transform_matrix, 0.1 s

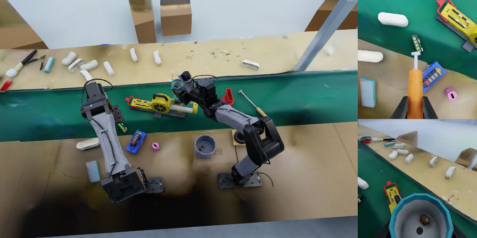R 401 29 218, 69 67 -27, 70 -72 1, 56. L 235 318 232, 35 12 -93, 34 -94 1, 18. Camera -193 49 982, 48 -1 -88, -6 -100 -2
right matrix: 0.183 0.699 0.692 0.401 0.197 -0.715 0.670 0.029 0.963 0.014 -0.269 0.218; gripper: 0.056
left matrix: 0.873 0.343 0.347 0.235 0.321 -0.939 0.121 0.318 0.368 0.006 -0.930 0.232; gripper: 0.018

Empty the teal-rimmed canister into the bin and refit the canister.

right matrix: 0.213 0.700 0.682 0.400 0.203 -0.714 0.670 0.029 0.956 -0.005 -0.294 0.217; gripper: 0.014
left matrix: 0.872 0.343 0.348 0.235 0.321 -0.939 0.121 0.318 0.369 0.006 -0.930 0.231; gripper: 0.000
